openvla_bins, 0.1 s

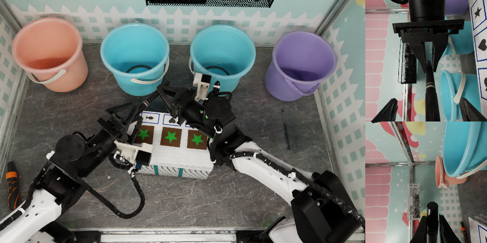R -55 -82 712, -78 -56 26, -2 45 90, 14. L -119 -21 675, 64 -68 35, -5 42 91, 75. Camera 873, 5 -42 -91

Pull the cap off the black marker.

128 128 128 128 128 128 0 128 128 128 129 128 128 197
